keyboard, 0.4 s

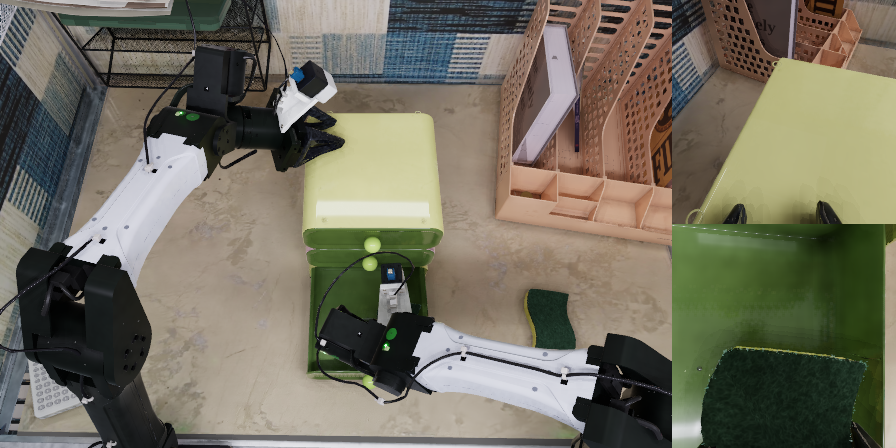R 93 808 194, 16 88 44, 99 -17 -1, 63. L -14 619 443, 87 43 24, 28 -2 -96, 35. Camera 858, -1 90 43, 100 1 0

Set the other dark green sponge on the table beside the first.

R> d41 r56 j3 x5
